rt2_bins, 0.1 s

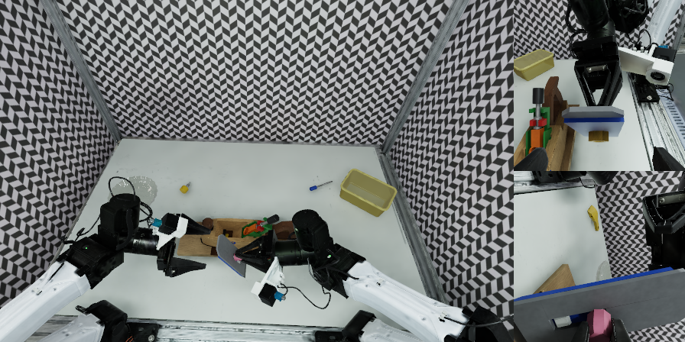R 153 -13 190, 3 95 -31, 19 30 94, 16. L 150 76 236, 3 -97 -22, -100 -2 -3, 77. Camera -110 -51 817, 65 2 -76, 4 -100 1

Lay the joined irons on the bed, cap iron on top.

0 128 128 128 128 128 128 255 129 124 126 120 131 125 59
